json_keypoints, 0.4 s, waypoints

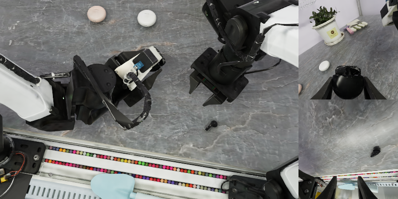R 170 -115 89, -12 31 -94, -52 -83 -21, 37. L 224 6 97, 82 -52 -25, -57 -73 -38, 49. Camera -148 -61 695, 43 8 -90, 17 -99 0
{"right": {"points": [183.7, -151.6, 202.8, 184.6, -91.1, 95.3, 155.2, -138.2, 83.6]}, "left": {"points": [125.8, 68.0, 127.2, 204.2, -19.0, 84.1, 243.8, 31.0, 110.3]}}

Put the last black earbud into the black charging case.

{"right": {"points": [167.6, -179.2, 151.7, 158.7, -138.0, 35.8, 124.8, -184.3, 36.1]}, "left": {"points": [126.2, 67.6, 128.1, 216.7, -4.3, 93.1, 231.9, 14.9, 103.1]}}
